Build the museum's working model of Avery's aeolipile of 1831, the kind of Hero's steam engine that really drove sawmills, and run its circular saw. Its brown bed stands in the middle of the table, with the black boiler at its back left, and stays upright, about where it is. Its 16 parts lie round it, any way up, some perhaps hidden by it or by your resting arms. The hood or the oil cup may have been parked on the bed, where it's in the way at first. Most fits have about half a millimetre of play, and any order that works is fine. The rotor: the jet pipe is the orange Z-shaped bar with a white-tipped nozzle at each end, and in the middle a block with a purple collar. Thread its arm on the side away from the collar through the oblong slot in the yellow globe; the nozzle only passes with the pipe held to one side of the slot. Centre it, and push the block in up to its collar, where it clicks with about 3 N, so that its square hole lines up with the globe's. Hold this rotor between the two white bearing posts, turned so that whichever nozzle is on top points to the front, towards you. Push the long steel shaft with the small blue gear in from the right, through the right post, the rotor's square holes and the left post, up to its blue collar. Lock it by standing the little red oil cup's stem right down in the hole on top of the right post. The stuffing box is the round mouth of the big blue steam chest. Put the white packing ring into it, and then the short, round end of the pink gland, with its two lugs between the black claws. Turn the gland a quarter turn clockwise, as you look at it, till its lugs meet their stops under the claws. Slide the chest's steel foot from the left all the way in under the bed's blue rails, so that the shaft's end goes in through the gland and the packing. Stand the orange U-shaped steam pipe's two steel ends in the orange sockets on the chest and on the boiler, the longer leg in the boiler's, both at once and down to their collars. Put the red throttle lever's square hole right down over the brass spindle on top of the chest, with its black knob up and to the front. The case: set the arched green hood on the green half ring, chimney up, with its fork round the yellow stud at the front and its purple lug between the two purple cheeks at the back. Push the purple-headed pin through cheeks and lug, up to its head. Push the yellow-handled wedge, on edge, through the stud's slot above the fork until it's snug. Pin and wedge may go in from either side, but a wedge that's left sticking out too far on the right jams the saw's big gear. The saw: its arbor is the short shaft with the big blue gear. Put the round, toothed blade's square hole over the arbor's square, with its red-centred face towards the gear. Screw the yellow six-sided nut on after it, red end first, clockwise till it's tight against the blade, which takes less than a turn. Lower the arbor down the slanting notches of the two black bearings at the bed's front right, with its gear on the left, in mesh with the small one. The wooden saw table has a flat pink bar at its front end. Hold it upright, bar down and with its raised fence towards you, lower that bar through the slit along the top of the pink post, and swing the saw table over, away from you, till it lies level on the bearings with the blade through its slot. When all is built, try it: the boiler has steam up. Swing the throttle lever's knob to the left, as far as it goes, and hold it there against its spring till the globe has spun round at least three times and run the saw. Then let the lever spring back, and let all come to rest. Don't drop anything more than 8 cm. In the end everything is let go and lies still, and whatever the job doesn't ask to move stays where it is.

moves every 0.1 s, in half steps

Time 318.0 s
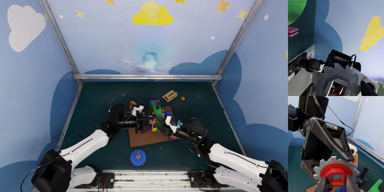C550 R514653338409499541540481590029 L514653338599511509509403521067

L500502500500502500487
L500500500500500500487
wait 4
R501502499499500499514
R500504497499500499514
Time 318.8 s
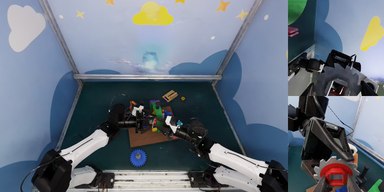C550 R514653338409500541540481590036 L514653338599511509509403522067

R504510493497498497511
R511514489496496496500
R527514482496496496500
R538512476496498496500
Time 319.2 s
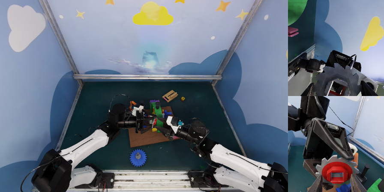C550 R516652337408499540539481590042 L514653338599511509509403521067

R534518478496498496500
R530528482494498494500
R524538487493498493500
R524538490493500493500
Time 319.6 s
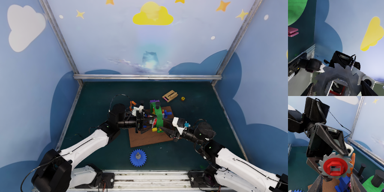C550 R521650335408498540540480590042 L514653338599511509509403521067

R521530487494500494500
R520526489496500496500
R514528492494500494500
R514532492494500494500
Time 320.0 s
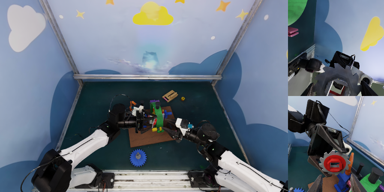C550 R523649334409497541540480589042 L514653338599511509509403521067

R514532492494500494500
R516530493494500494500
R511530494494500494500
R506532494494500494500
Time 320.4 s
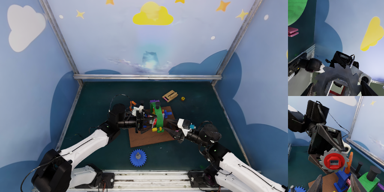C550 R525649333409497541541480589042 L514653338599511509509403521067

R501532496494500494500
R501532496494500494500
R503530497494500494500
R503530497494500494500
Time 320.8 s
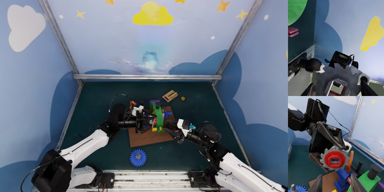C550 R525651333409498541540480589042 L514653338599511509509403521067

R503524497
R501514499
R500504500
hold
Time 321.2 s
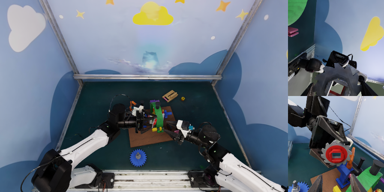C550 R526653333409501541540482590042 L514653338599511509509403521067

hold
R507520487494496494500 L497516500490496510490
R513542476485492487500 L494530503479492518490
R527560456477490483500 L490534499470488529490
R536572445475488480500 L483530494467484538490
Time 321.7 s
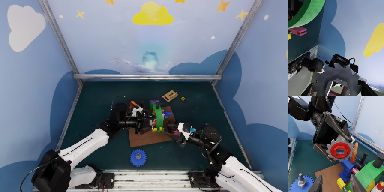C550 R529657329408506539537484591042 L514656339597521511516407531067

R527572442479488481500 L473524481466480548490
R513568442485486482500 L462524473464476555490
R485590459480488474495 L451536464467474566490
R465614470476490467495 L441548457468472576490
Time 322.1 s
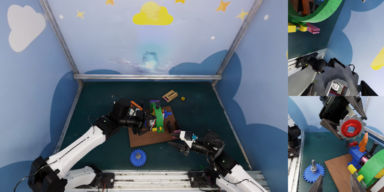C550 R530666321406516531530488595039 L511654336589543516533417545067

R446628471476488462500 L431564453475472586490
R439630476480488460500 L423572450481474595490
R449610469486486466500 L417580456489476600490
R458590466492486472500 L413582460496480605490
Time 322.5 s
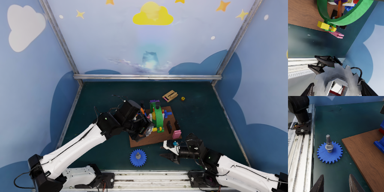C550 R521691313412545515517500599038 L506658328564574520558436551067

R472552474499490484500 L413580465509484603490
R476524484504492493500 L413570471518488601490
R484502498506498500500 L421568480528492594490
R487492504506500503500 L429566488535496589490
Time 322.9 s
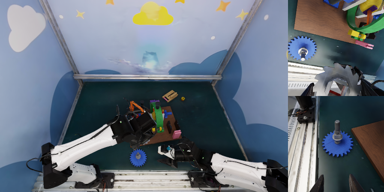C550 R519698309415552509512502599038 L501667320528592527581462545067

R490488507506502506500 L438576488540502581490
R491488506506500506500 L446584488543506575490
R490488504504500504500 L449598483536508565490
R491490503 L452604480528508557490
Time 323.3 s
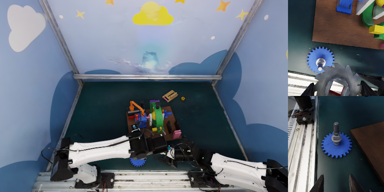C550 R519698310415551510512501599038 L498680315502591541594484531067

R494492503 L455586488520504543490
R494492503 L460566494514500531490
R497492503 L466540505513496521490
R497494503 L469528508510496516490
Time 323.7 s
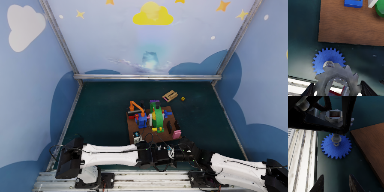C550 R518697310414551511512500599038 L496690312494589545596493527067

R497496500 L469518508507496516490
R497496500 L469514508507496516490
R497496500 L467510507507496516490
R499496501 L467510507506496517490
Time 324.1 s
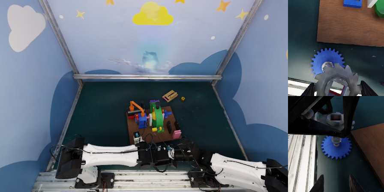C550 R518697310414551511512500599038 L497691312495589546596492527067

R499496501 L465510507506496517490
R499496501 L465510507506496517490
L467510504506496517490
L475504503503498514490
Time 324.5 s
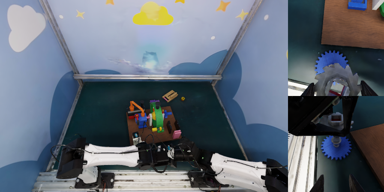C550 R518697310414550511512500599038 L494692313489587547596496529067

L484502501501498507490
L492498500
L497498500
hold
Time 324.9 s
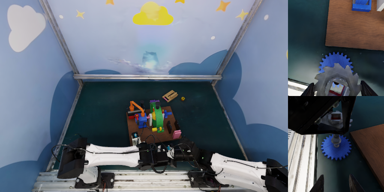C550 R518697310414550511512500599038 L492692313486587548596499529067

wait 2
R507504501 L503502500
R514506503499498499500 L501504501
R518506504 L501508501
R521506504 L503510503499502499490
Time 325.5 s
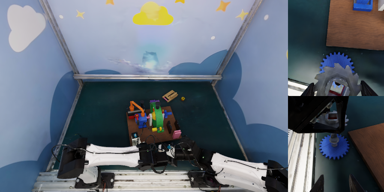C550 R519696311414550512513499599038 L492693313486587548596500529067

R520506500499498499500 L506510503
R520506497 L506510503
R520508497 L506510503
R521512499 L506510503
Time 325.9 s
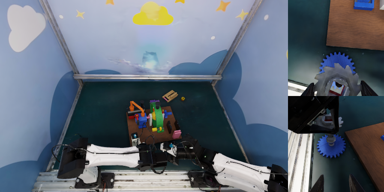C550 R522695313414549513514499599038 L492694313486587548596499529067

R516514496497496497500 L506508503
R510512490497496497500 L506506503
R507512487497496497500 L506504503
R506512489 L506502503
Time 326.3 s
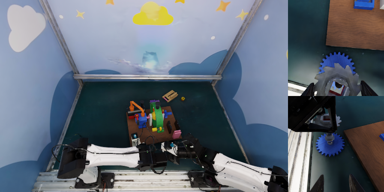C550 R522696314414549513514498599038 L492694313486587548596499529067

R507512490 L506502503
R507512490 L506502503
R506512492 L506502503
R506512492 L503502503
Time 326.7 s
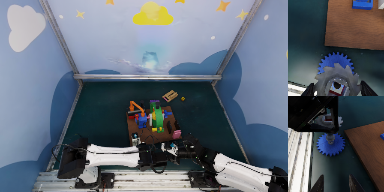C550 R523696313414550512513499599038 L492694313487587548596498528067

R506512494
R504508496
hold
hold
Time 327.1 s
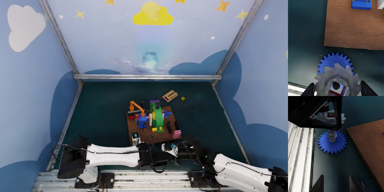C550 R523697312414551511513500599038 L492695314488587548596498528067

hold
L500504497
L501506499
L501514499
L501518499
L501518499
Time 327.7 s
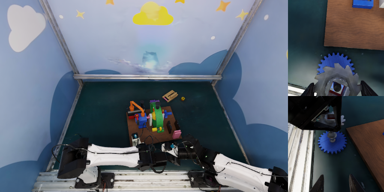C550 R523697312414551511513500599038 L492696314487587548596498528067

L503518500
L504520499
L501520499
L501516499
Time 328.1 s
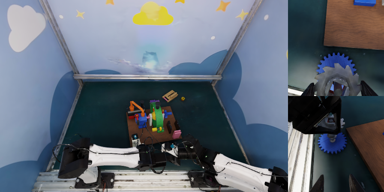C550 R523697312414551511513500599038 L492698314488587548596498528067

L503514500
L503510500
L501508499
L501506499
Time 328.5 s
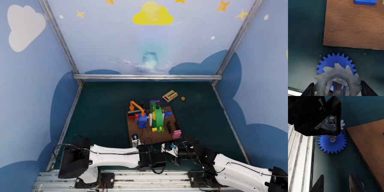C550 R523697312414551511513500599038 L492699314488587548596498528067

L501506499
L501506499
L501506499
L501504499
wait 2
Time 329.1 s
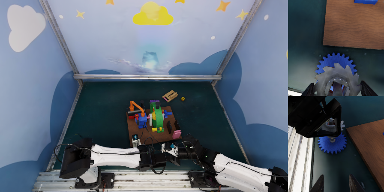C550 R523697312414551511513500599038 L492700314487587548596499528067

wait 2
L503500500
L506502500499500499490
L506506500
L508508500499500496490
L507512501
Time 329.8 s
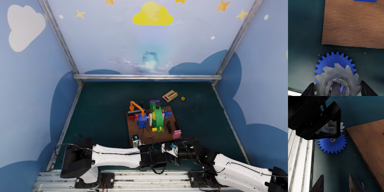C550 R523697312414551511513500599038 L493701313488587547596498528067

L506518500
L503518500
L500500500
L500500500
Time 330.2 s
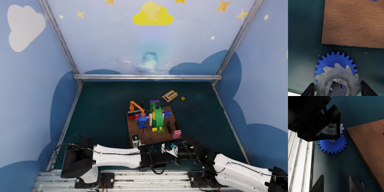C550 R523697312414551511513500599038 L493702313488588547596499528067

L503494500
L503494503
L501498501
L499506501
L497510503
L497510503
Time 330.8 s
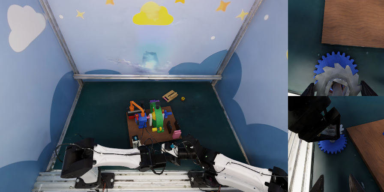C550 R523697312414551511513500599038 L492703313488588547596498528067

L499504501
hold
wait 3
L501500501
L503502500
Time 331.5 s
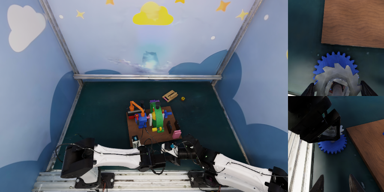C550 R523697312414551511513500599038 L493703313488588547596498528067

L504506501
L504510501
L504516501
L504520501
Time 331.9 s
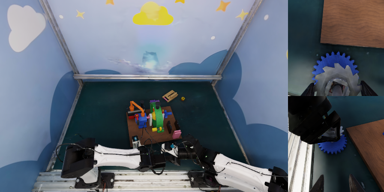C550 R523697312414551511513500599038 L493705313489588547596497528067

L504518501
L504516501
L501516501
L500514500
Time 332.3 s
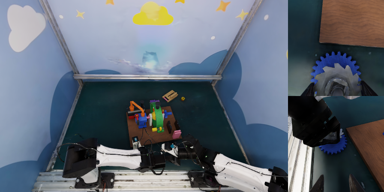C550 R523697312414551511513500599038 L493707313489588547596497528067

L497514500500502503490
L499508501
L497508500
L497508500
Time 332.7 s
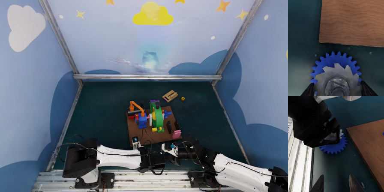C550 R523697312414551511513500599038 L493707313489588547596497528067

L497508500
L497508500
L497508500
L497508500
L500500500500500500490
hold
L500498500
L501496499
hold
L499496499500500500514
L496496499500500503512
L493492493499500504509
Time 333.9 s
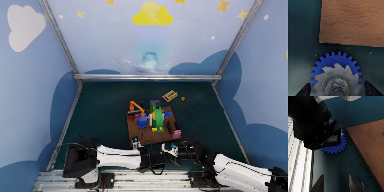C550 R523697312414551511513500599038 L493707313489588547596498528079

L489486489499500507500
L489474480499500507500
L493462473497498506500
L503444469490496493500
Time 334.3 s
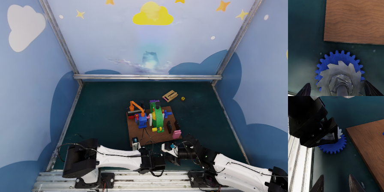C550 R523697312414551511513500599038 L491705311486588546596502527079

L507432468483492483500
L509416475473492464500
L510406479468492450500
L516394499468494428487
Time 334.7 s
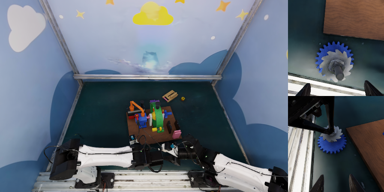C550 R523697312414551511513500599038 L492695309500594535594488532076

L524388510469500412487
R474484514504506504500 L522386520484508404480
R450468527511512509500 L518390524496516402487
R408464521507508507500 L514392523515522404486
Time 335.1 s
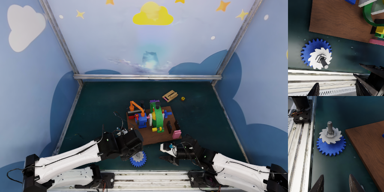C550 R520697312415551512513498599037 L490679315541586530577450539052

R375456510503504509500 L514384526532526404493
R378454508501502510500 L507388524549528413495
R402460506500504508500 L501390524563526421500
R442458512503506511500 L491418523561518440500
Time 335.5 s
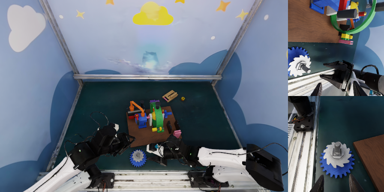C550 R505696311416553508509499600037 L485670320570557542552418524046

R466470511501506510500 L486442523557510455500
R483482511501506507500 L493450516548508469500
R486486508500504506500 L500448508543510475500
R487488507 L510442504534512480500
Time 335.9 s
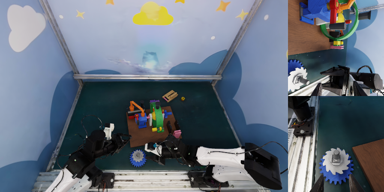C550 R503694312415551509510499599037 L481670323575542551542410512046

R489488506 L511444503528510483500
R489488506 L513448499523510486500
R490488504 L511452497521508487500
R493490501 L511456497520508489500
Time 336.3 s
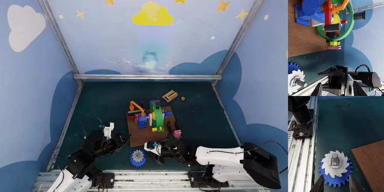C550 R502693312414550510512500599037 L482669323577539551541409508046

R497496500 L509456497518506487500
L507462499516506490500
L506474500510504493500
L503484500506502497500
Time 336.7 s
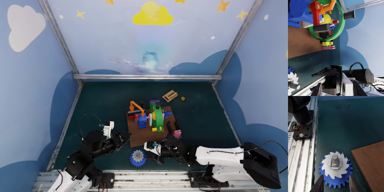C550 R501693312414549510512500599037 L483664323580532551537407501046

L501492501
L500496500
hold
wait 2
R490496504503504503500
